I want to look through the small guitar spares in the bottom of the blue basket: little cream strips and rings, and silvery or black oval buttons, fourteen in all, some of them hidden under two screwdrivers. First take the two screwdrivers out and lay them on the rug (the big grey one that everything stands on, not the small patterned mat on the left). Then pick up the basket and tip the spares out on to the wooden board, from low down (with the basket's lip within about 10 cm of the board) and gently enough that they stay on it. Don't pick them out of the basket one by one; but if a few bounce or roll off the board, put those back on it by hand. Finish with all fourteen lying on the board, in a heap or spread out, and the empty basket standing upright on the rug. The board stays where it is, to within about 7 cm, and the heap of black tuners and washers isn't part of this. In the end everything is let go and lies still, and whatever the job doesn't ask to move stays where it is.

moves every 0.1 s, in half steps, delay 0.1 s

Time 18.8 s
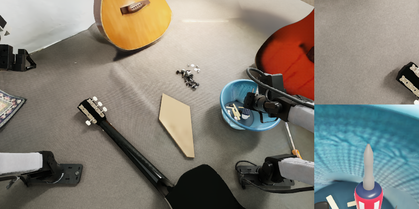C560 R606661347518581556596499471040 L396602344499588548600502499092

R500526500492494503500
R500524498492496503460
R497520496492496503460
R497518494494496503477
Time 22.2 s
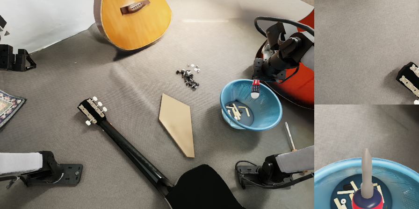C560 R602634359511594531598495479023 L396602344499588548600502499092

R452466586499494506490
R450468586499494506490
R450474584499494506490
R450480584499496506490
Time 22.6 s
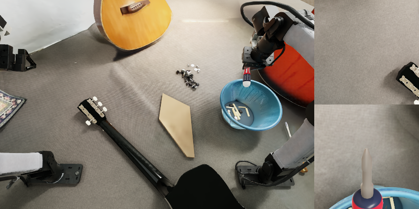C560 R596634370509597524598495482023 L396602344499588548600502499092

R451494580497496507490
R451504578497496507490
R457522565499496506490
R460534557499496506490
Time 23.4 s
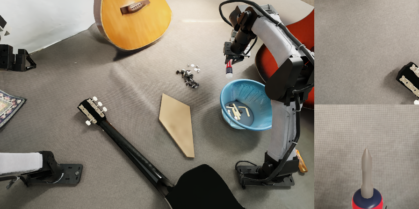C560 R587649391504599513599498486023 L396602344499588548600502499092

R488574498494494503490
R489570496494494503490
R490540498
R490532500
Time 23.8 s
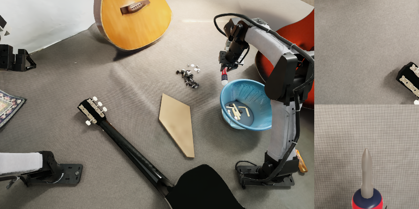C560 R586661391503599510599498488023 L396602344499588548600502499092

R492528503500496500490
R492522501
R492520501
R492518503
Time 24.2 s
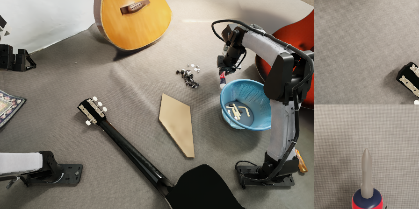C560 R586668390503600508599498488023 L396602344499588548600502499092

R492516503
R494514503500498502490
R494512503
R492510503
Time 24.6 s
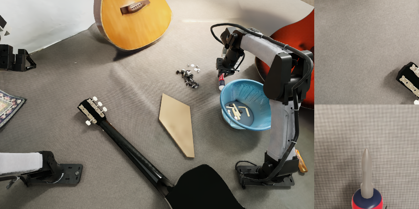C560 R586672390502600507599498489023 L396602344499588548600502499092

R490510503500496500490
R490510503
R493506505500496500521
R493502507502498502521
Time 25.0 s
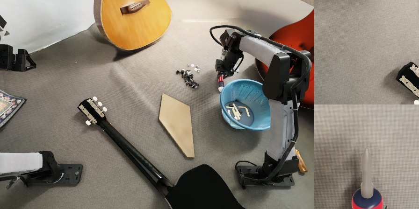C560 R585674389502600506599498489025 L396602344499588548600502499092

R493502507502498502517
R491498507
R493498505
R493496505
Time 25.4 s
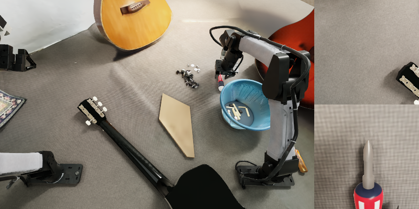C560 R585674390502600506599499489043 L396602344499588547600502499092

R495496505
R497498505
R497498505
R498498502
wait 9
R498482500
R498466498504502499500
R498436500508506501500
R498406500510508502500
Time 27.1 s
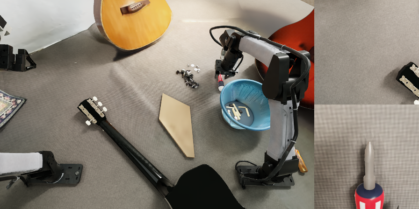C560 R585674389502600506599499490043 L396602344499588547600502499092

R496364503519514505500
R493330509527516506500
R494354513527514506500
R498366498527516506500
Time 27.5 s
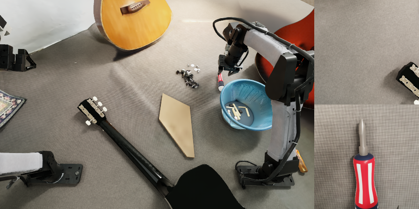C560 R586662388501600507599500485043 L396602344499588547600502499092

R502378473523518507500
R507388450521520507500
R512396433521520507500
R515420423521520507500
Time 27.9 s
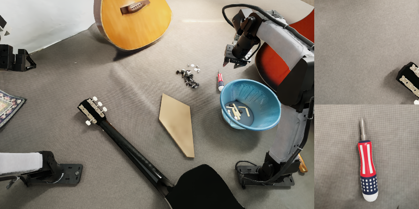C560 R586646384500598518598504479043 L396602344499588547600502499092

R516442417519520505500
R519460410515520506500
R521470410515520506500
R521476410515520506500
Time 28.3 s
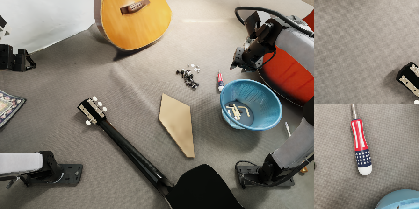C560 R588639373498597526596509472043 L396602344499588547600502499092

R523478412515520506500
R527480413515520504500
R530482415515520504500
R536486416515520504500
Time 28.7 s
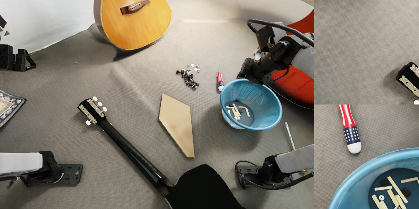C560 R591637357497594533593515466043 L396602344499588547600502499092

R542488417517520504500
R547492420514520502500
R551492421514520502500
R553496425514520502500
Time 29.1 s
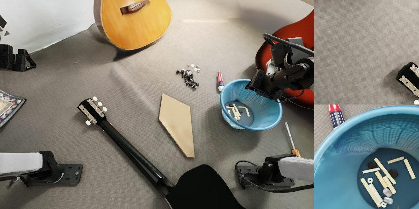C560 R595636345497592539590520462043 L396602344499588547600502499092

R555500425512518502500
R555502425510516502500
R555504425509512503500
R552506429509508503500
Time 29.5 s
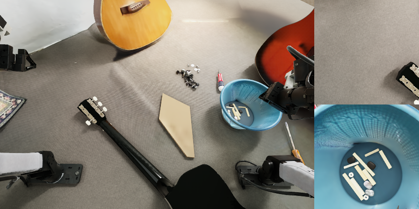C560 R606635332501588547585525453043 L396602344499588547600502499092

R545508437509504503500
R526508456
R519508463504496501500
R519508465504496501500
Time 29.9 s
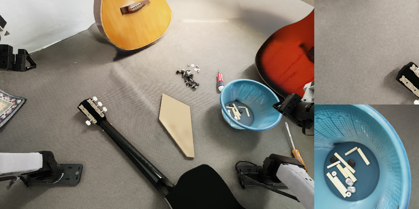C560 R614635323503585552581528449043 L396602344499588547600502499092

R515510467
R510506472502494502500
R507506477502494502500
R507506479504496501500
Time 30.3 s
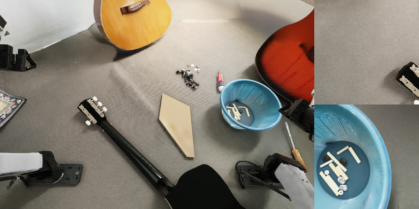C560 R618636318503585553580529448043 L396602344499588547600502499092

R503506479
R503508479
R501508482502496502500
R502506484
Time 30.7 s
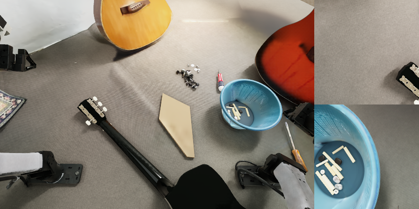C560 R620636316504584554580530448043 L396602344499588547600502499092

R502506484502498502500
R498504488
R493504491
R491504493
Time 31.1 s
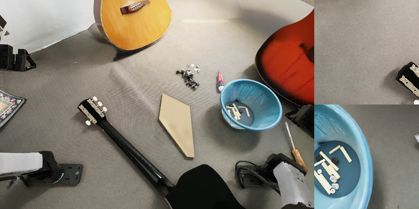C560 R622636315503584554580530448043 L396602344499588547600502499092

R493506493
R493506493
R493506493
R495504495
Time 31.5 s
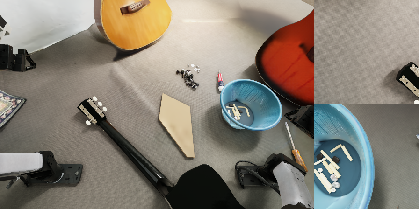C560 R621636314503584554580531449043 L396602344499588547600502499092

R497502496
hold
hold
hold
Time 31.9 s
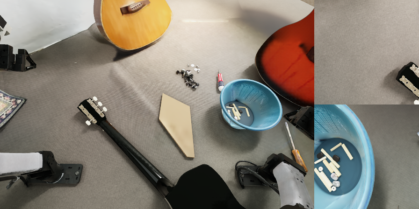C560 R621637314502584555580531449043 L396602344499588547600502499092

hold
R503514506
R504526512
R506542523502500502500
R506548529
R501538520
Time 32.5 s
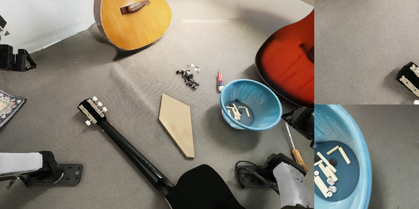C560 R622642316503583556580532450043 L396602344499588547600502499092

R499536518497504505500
R503534522
R504530516494504503500
R506528511494506501500
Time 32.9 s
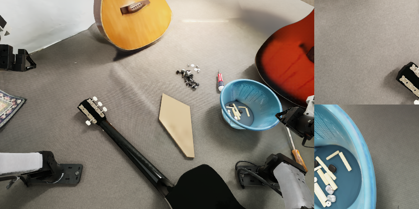C560 R621647320500582557580534451043 L396602344499588547600502499092

R506524513496506499500
R506522511496504499500
R505522509496506499500
R506520511496504499500
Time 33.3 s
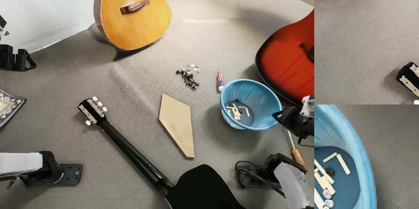C560 R621651322500582557580534451043 L396602344499588547600502499092

R505518509496504499500
R507518509496506499500
R505518509496504499500
R505514505496504499460
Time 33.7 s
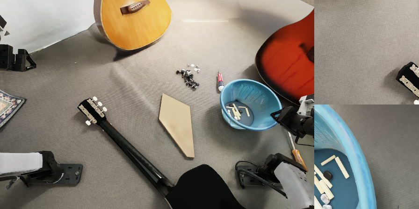C560 R621653323500582557580534451043 L396602344499588547600502499092

R507510503496504499460
R507506503497504496481
R508508497493504495493
R508508497493504495493
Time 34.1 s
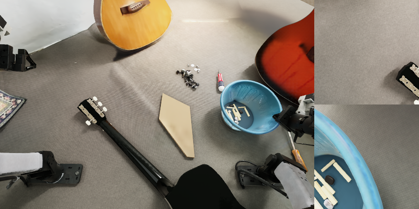C560 R621653324498582558579536451007 L396602344499588547600502499092

R510508497493504493493
R510508497495502495493
R510508497495502495493
R510508497495502495493
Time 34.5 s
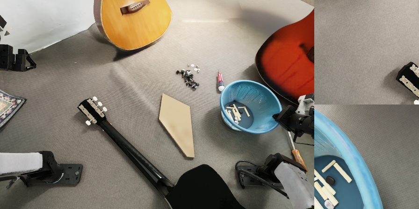C560 R621653325499582558579536450007 L396602344499588547600502499092

R510508497495502495493
R510508497495502495493
R509508495495502495493
R507508495495502495493
R507508495495502495493
R509508495495502495493
R509508495495500495493
R507508495495500495493
R509508495495500495493
R509508495495500495493
R506492499495496493493
R503478506493492491493
R498450514492486489493
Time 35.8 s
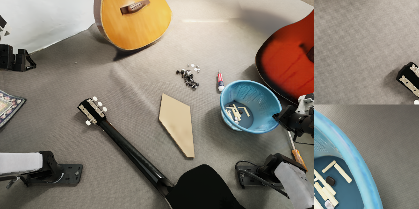C560 R621653325499583556579536450007 L396602344499588547600502499092

R494424525496480486493
R486396543504470483493
R478378554512466484493
R463382560516462483493
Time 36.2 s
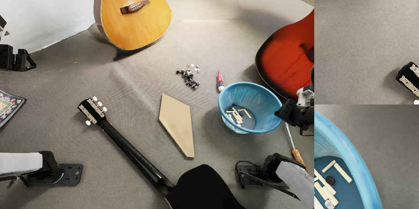C560 R619646326499588547586524456007 L396602344499588547600502499092

R452394560516462485493
R442412555516460483493
R437422554518460483493
R433430551518460483493
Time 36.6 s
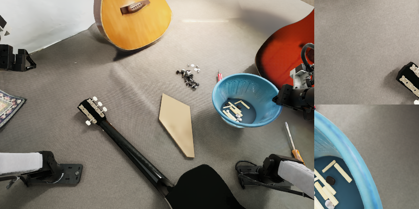C560 R612635334497588548596515478007 L396602344499588547600502499092

R431436551518462483493
R427438554519462481493
R425438554519462481493
R428436556522460483493
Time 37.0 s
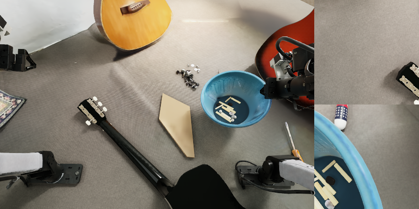C560 R600630341496587549600504503007 L396602344499588547600502499092

R428436556520460483493
R425436554520460483493
R423436554520458483493
R423436554520458485493
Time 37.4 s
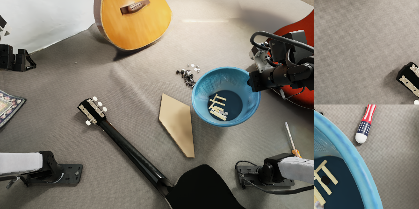C560 R588627348495586551596490526007 L396602344499588547600502499092

R421436554520458485493
R419436553520456485493
R419436551520456485493
R418438549520454485493
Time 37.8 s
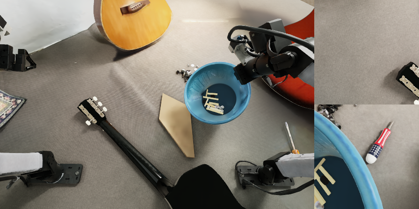C560 R576623356494585553585477547007 L396602344499588547600502499092

R416438547520454485493
R416442543522452487493
R415444539522452487493
R416444535525450488493
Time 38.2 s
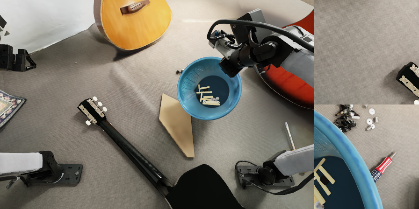C560 R564619362490582556568465564007 L396602344499588547600502499092

R414444535527450490493
R415446529527450492493
R415448525527450492493
R416452521529450494493
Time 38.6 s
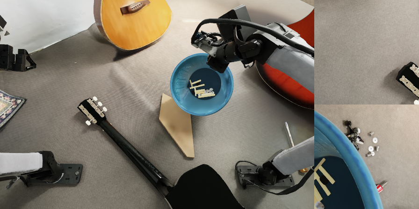C560 R553617367484579560549454574007 L396602344499588547600502499092

R416452517532450495493
R417456511530448495493
R418466504528448496493
R417474500526446496493
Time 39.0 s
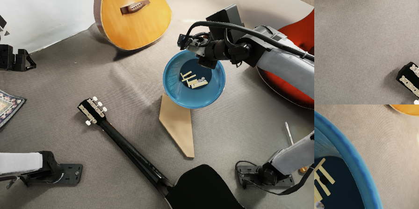C560 R539613371473569567526438574007 L396602344499588547600502499092

R417482496525446494493
R440492491516458496493
R445500484514460498493
R447498482516460500493
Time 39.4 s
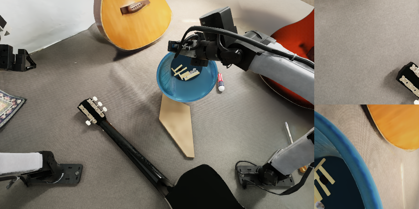C560 R530612373462562569507428569007 L396602344499588547600502499092

R450492479512464502493
R458492474513466504493
R464490473513470506493
R469488472511474506493
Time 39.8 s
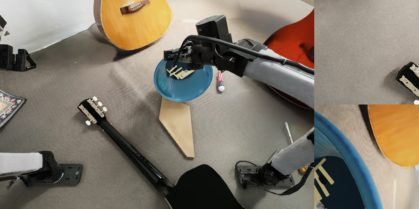C560 R525615372455559567496423564007 L396602344499588547600502499092

R473476470509476509493
R477462471512478512493
R479458471512480514493
R483454468512480514493
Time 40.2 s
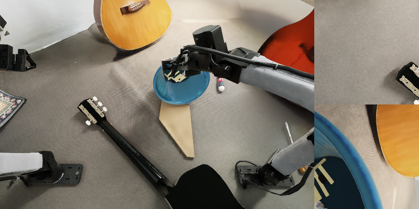C560 R523621370452559565489422562007 L396602344499588547600502499092

R483450468513482516493
R484448472510484515493
R487446478508486515493
R487444482506488515493
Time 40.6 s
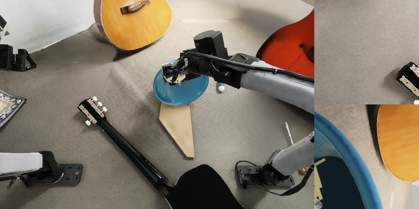C560 R522622368449556565486420559007 L396602344499588547600502499092

R487444482506490515493
R487442484506490515493
R489442483506490515493
R490450485504492514493
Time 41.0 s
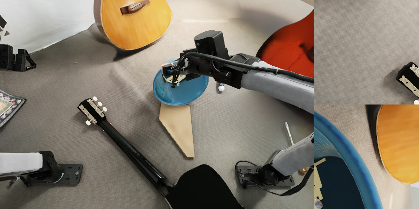C560 R522621367447555564486420558007 L396602344499588547600502499092

R491464491503494510493
R491484497501496506493
R494492501
R496492503
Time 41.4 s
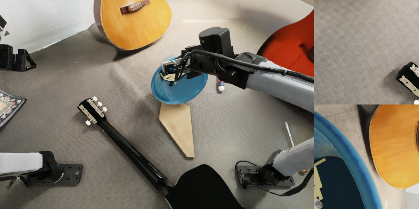C560 R521616365442552563488418556007 L396602344499588547600502499092

R499494504
R499494504
R499494504
R499494504
R501496504
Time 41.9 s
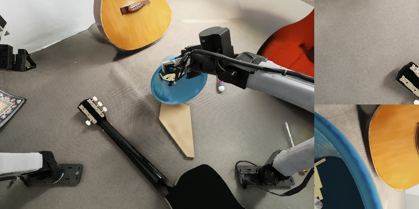C560 R520616365442551563488418556007 L396602344499588547600502499092

hold
hold
hold
R501506492506502501493
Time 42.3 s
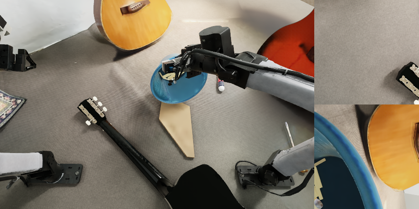C560 R520615365441551563489418556007 L396602344499588547600502499092

R501508480512502502493
R507520467514502498493
R516534459511504492493
R522530468511506492493
